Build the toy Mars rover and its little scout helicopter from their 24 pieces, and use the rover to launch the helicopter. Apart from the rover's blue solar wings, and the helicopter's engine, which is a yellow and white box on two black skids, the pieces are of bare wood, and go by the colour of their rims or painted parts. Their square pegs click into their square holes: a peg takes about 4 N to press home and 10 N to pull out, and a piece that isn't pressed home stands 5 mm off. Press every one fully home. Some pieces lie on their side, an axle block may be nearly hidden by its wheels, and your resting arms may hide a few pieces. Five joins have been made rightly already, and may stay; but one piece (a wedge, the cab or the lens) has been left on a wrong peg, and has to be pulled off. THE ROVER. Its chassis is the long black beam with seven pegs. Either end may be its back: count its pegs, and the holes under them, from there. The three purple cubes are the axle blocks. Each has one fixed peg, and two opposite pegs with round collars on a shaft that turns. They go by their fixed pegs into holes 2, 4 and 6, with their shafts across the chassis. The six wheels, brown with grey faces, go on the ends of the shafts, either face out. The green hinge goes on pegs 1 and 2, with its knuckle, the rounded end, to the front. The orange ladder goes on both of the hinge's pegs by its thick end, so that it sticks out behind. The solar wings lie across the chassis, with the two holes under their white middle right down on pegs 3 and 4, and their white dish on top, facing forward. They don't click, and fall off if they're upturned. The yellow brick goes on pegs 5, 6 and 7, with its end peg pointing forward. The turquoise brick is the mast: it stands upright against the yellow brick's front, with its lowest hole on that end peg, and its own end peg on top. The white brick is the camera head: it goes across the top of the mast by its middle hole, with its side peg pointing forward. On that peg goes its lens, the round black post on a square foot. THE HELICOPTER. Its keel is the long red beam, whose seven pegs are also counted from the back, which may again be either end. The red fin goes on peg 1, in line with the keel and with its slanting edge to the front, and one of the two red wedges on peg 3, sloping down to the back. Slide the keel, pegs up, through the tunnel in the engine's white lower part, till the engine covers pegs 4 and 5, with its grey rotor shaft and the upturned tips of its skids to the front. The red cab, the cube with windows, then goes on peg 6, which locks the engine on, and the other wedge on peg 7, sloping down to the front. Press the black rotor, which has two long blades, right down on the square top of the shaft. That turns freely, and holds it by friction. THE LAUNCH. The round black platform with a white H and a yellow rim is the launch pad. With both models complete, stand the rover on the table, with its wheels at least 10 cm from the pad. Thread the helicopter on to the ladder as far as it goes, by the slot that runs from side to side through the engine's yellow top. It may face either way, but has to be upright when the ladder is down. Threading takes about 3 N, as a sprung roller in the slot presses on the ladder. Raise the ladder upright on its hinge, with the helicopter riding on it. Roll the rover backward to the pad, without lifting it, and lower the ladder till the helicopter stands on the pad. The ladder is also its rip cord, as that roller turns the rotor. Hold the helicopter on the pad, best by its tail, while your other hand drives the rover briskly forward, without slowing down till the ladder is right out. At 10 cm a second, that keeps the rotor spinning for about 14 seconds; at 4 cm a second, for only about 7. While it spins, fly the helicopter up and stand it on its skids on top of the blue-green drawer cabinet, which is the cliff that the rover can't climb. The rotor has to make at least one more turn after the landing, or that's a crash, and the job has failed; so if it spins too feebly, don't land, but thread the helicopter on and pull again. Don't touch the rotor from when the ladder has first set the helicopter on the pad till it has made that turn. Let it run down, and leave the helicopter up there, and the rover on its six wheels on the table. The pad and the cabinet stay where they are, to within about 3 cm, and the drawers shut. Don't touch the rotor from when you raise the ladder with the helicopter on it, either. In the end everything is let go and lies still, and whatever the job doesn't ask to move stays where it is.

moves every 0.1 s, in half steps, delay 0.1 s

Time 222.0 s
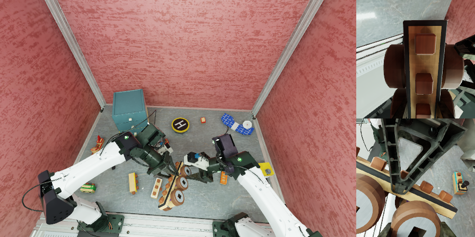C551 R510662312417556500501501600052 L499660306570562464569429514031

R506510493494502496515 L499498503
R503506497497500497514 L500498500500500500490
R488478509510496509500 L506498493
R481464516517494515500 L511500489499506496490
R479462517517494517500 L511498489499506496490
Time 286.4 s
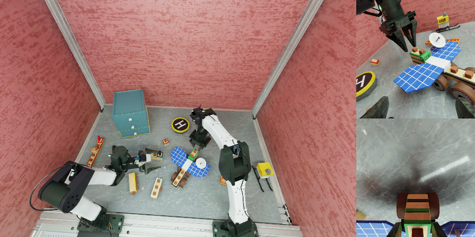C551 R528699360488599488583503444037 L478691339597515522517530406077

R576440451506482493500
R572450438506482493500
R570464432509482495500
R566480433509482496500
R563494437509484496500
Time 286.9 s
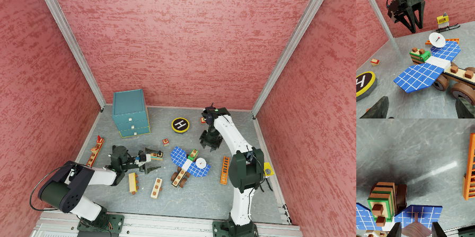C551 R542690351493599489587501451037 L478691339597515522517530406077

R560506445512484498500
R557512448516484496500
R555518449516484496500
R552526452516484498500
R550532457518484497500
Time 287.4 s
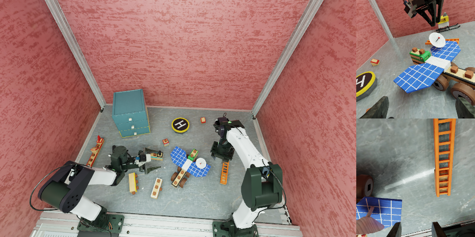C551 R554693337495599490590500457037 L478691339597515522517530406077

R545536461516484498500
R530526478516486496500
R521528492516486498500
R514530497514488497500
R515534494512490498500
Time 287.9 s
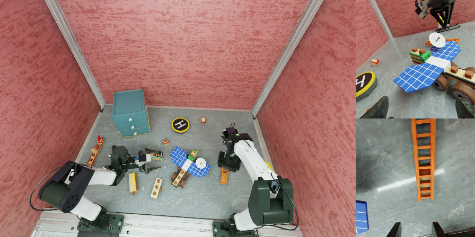C551 R561700329497600494593500464037 L478691339597515522517530406077

R514528497512492498500
R511522500513492499500
R509516501513494499500
R508514499510494498500
R507514497510496498500
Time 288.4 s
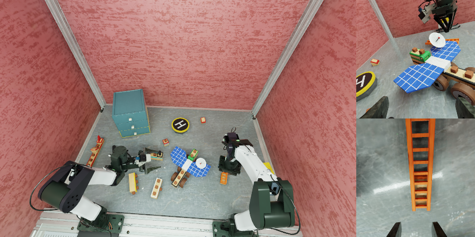C551 R563706327498600496595501468037 L478691339597515522517530406077

R507514497510496498500
R507512497508496499500
R506506500508496499500
R504502500508498499500
R504502499506498500500
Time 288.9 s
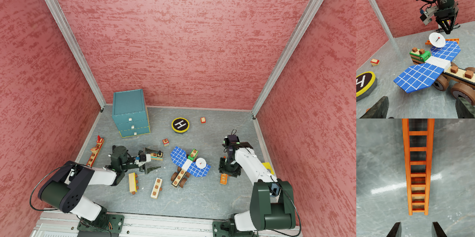C551 R563708326499600497595500469037 L478691339597515522517530406077

R503502497
hold
R503500497
hold
hold
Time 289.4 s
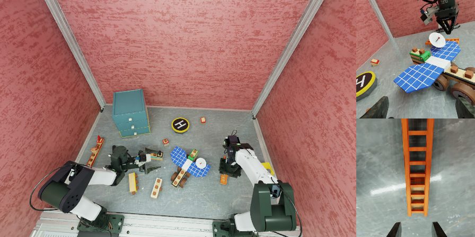C551 R564708326499600499595501470037 L478691339597515522517530406077

hold
hold
R500502500500500500513
R500500500500500500513
R499500498500500500507
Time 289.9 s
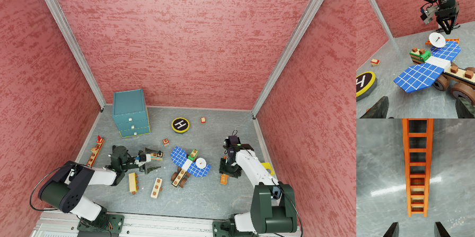C551 R564708326499600500595501470046 L478691339597515522517530406077

hold
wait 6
R502518499
R503538501
R503548501
R503548507
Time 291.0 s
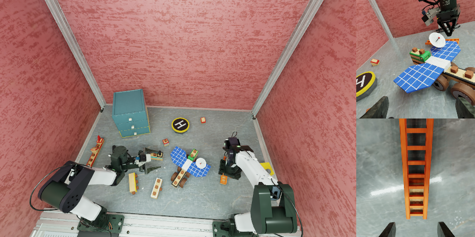C551 R564711325499600500595501470049 L478691339597515522517530406077

R502544512
R502532512
R502526510
R501524508
R501528504
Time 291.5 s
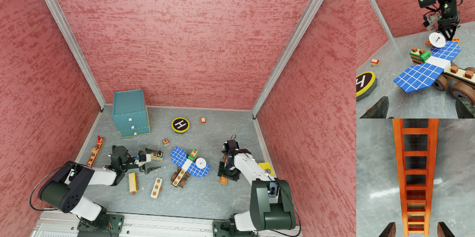C551 R564716326499600501595502470049 L478691339597515522517530406077

R501530502
R501530502
R501528504
R501522502
R501516502
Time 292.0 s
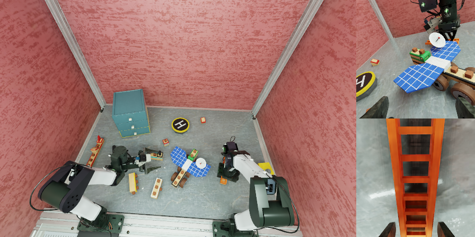C551 R564720326499600501595502470049 L478691339597515522517530406077

R501512502
R501510502
R500510500
R500508500
hold
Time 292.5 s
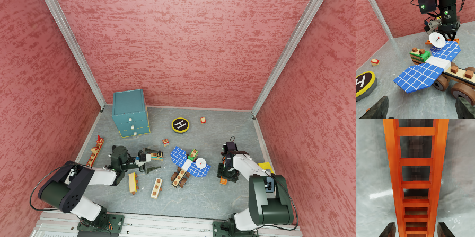C551 R564721326499600500595501470049 L478691339597515522517530406077

hold
R501500502500502500460
R501500502500502500460
R501498502500502500470
R501498502500502500471
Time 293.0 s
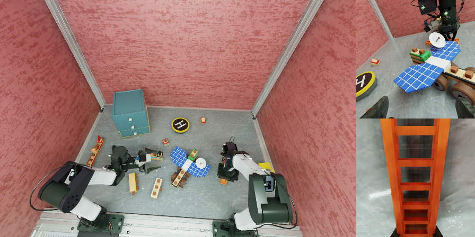C551 R564722326499600500595501470031 L478691339597515522517530406077

R500500500500502500471
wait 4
R500476500
R500454500
R495410504
R490374506503504501490
R479352506503506501490
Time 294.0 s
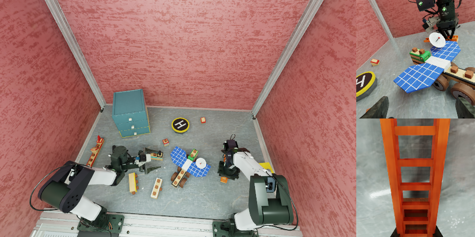C551 R564715328499600500595501469031 L478691339597515522517530406077

R467350498498508501490
R448364492492510501490
R432374492489512500490
R416394500487514501490
R407414510487518499490
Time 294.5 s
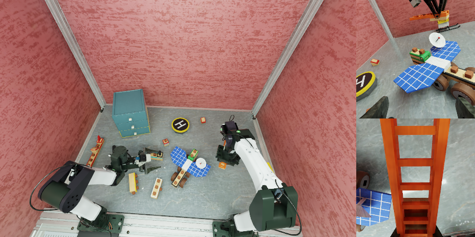C551 R556686335498600506594504465031 L478691339597515522517530406077

R412444511489518500490
R418464510494518500490
R427474511498518501490
R451480506500514500490
R446490515503514501490
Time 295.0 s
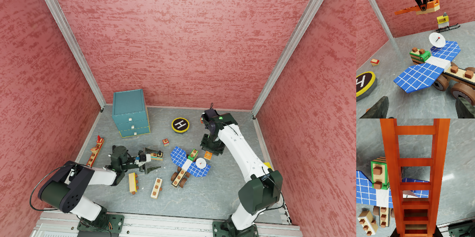C551 R536676342497600504590505458031 L478691339597515522517530406077

R440498521503512501490
R422504532503512503490
R438504524503508503490
R444516522500510500490
R445524524495512498490
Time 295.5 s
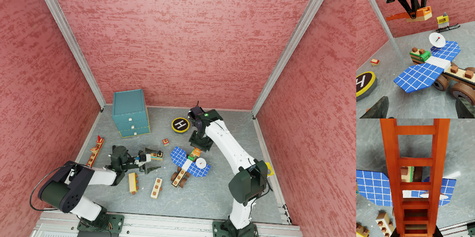C551 R526678346496600504588505453031 L478691339597515522517530406077

R438532528492512497490
R448528516492508497490
R467530504497506497490
R480524497499506498490
R483526500502506499490
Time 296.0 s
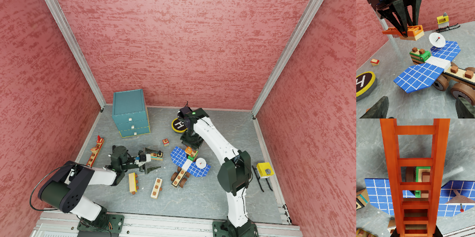C551 R518685351498600500585502447031 L478691339597515522517530406077

R482532498
R483532500499502498490
R483528500
R485526499499502498490
R488526496
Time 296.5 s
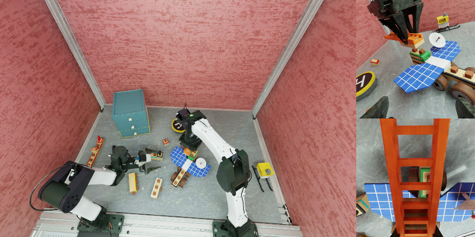C551 R516689352498600501583502444031 L478691339597515522517530406077

R487526494
R487526494
R489520494
R492514495
R493510494
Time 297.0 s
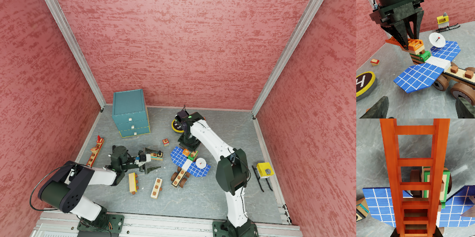C551 R515692353498600501582502443031 L478691339597515522517530406077

R493508492
R495508491
R495508491
R495508491
R498506494
R501504497
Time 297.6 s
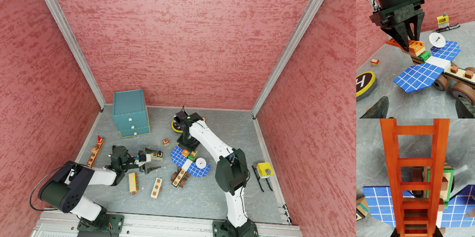C551 R514693352498600500583502444031 L478691339597515522517530406077

hold
hold
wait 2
R515502501
R526504501
R532502500
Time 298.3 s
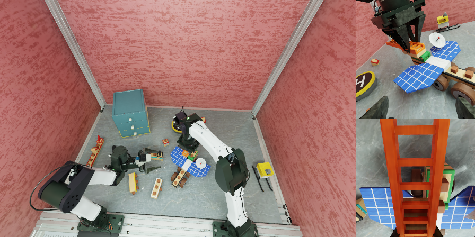C551 R514695351500600499583499444031 L478691339597515522517530406077

R527490504
R526484507506498504490
R525484503
R528486500
R529486497
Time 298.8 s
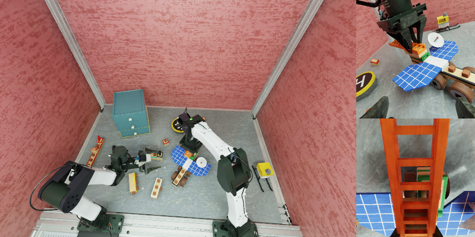C551 R518696352499600500583501444031 L478691339597515522517530406077

R530488495
R532488494
R527488492
R521488492
R517488493
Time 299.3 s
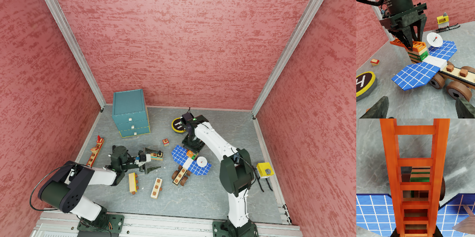C551 R520696353498600501582502443031 L478691339597515522517530406077

R517488493
R517488493
R517488493
R515488494
R509488495
R501488497
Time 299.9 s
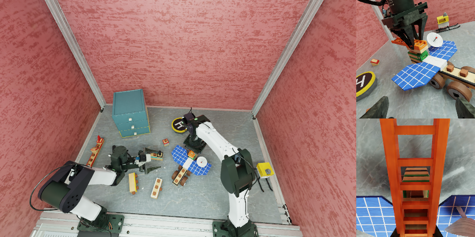C551 R523696352499600499583500444031 L478691339597515522517530406077

R496490500
R494490502
R495494504
R495498504
R495500504
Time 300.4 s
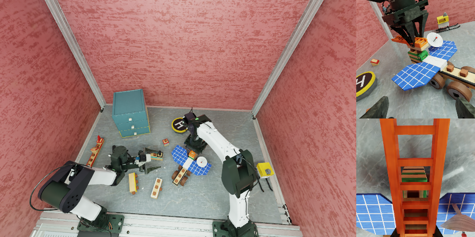C551 R523695352499600500583501444031 L478691339597515522517530406077

R495500504
R495500504
R495500504
R495500504
R497500503
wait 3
R499502503
R499502503
R499504503
R499506503
R498506501
R500506500
R500506500
R499506498
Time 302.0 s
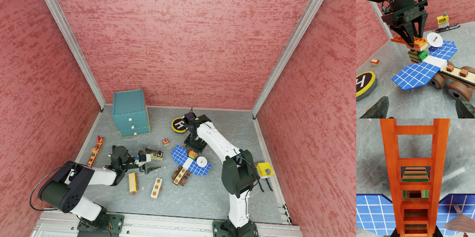C551 R523695352498600501583502444031 L478691339597515522517530406077

R499506498
R499506498
R502506499
R501506497
R499506498
R499506498
R501506497
R501504497
R501506497
R501506497
R503508497
R501508497
R501504497
hold
hold
R497502499
R497504497499498498490
R497504499
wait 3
R500502500
R497504499
R497504499
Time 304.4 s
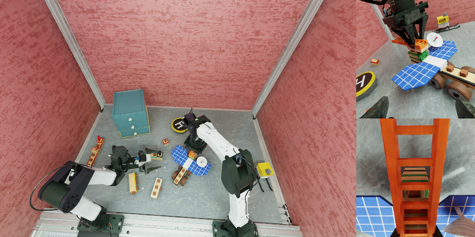C551 R523696352499600500583501444031 L478691339597515522517530406077

R497506499
R500508500
R503508501
R504508499
R504508499
R504508499
R504508499
R504508499
R504508499
R504508499
R504508499
R504508499
R504508499
R504508499
R504508499
R504508499
R506502498
R507496497
R505496496
R505496496
R503498497
R504500499
R504502499
R506504498
R505508496
R505510496
R505510496
R505510496
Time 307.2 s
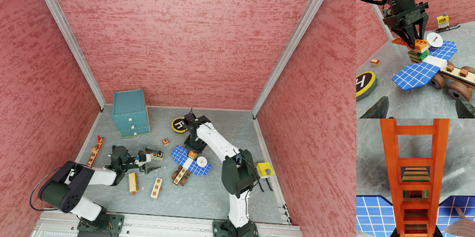C551 R523696352498600501583502445031 L478691339597515522517530406077

R505510496
R505510496
R505510496
R505510496
R505510496
R506510498
R506510498
R505510496
R505510496
R505510496
R506510498
R507502495
R508496493
R508496493
R506496493
R505498496
R505500496
R505502496
R505504496
R505508496
R507510495
R506510493
R506510493
R506510493
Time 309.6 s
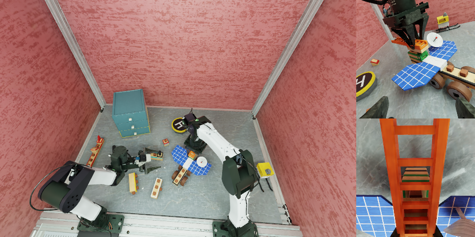C551 R523696352498600501583502445031 L478691339597515522517530406077

R508510493
R506510493
R506510493
R506510493
R509510495
R509510495
R506510493
R506510493
R506510493
R506510493
R502502495
R499494498
R501490497
R500484500
R500482500
R501480502
R484478502
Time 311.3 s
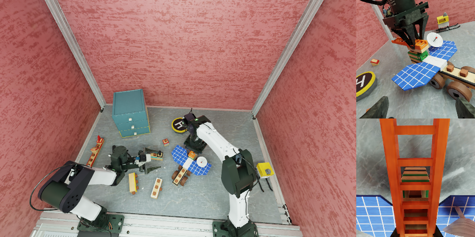C551 R523696352499600500583501445031 L478691339597515522517530406077

R471478503
R464478501
R466480500
R475482501
R480482504503506501490
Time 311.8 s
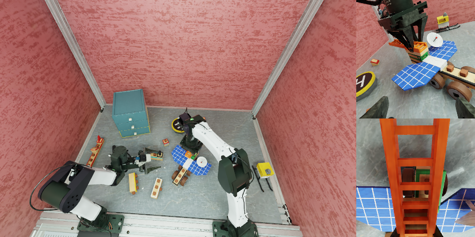C551 R517696351499600499585501447031 L478691339597515522517530406077

R481482501503506501490
R481480501
R479480502
R482480503
R488482502
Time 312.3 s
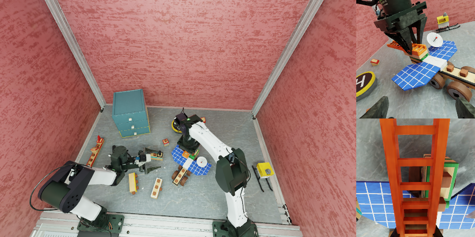C551 R514695351499600500584501446031 L478691339597515522517530406077

R494484502
R496482501
R496482501
R497482503
R496486501
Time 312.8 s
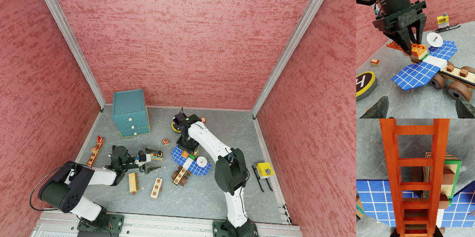C551 R513695352499600500584501445031 L478691339597515522517530406077

R500492500
hold
hold
hold
hold
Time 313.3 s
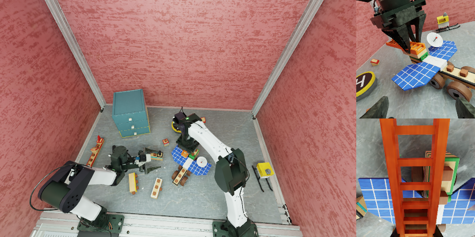C551 R513694351499600500583501444031 L478691339597515522517530406077

hold
R517500506
R531504509500502500490
R540506510
R539506506
R536504505
R529498504
R527494503501498502490
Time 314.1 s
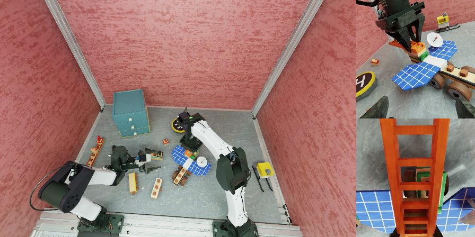C551 R518696353500600498582499443031 L478691339597515522517530406077

R527490503
R527490503
R528492500
R527492498
R523492498
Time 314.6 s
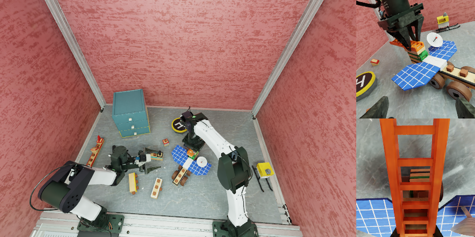C551 R522696354500600498582499442031 L478691339597515522517530406077

R516492498
R511492496
R509492496
R509492496
R509492496
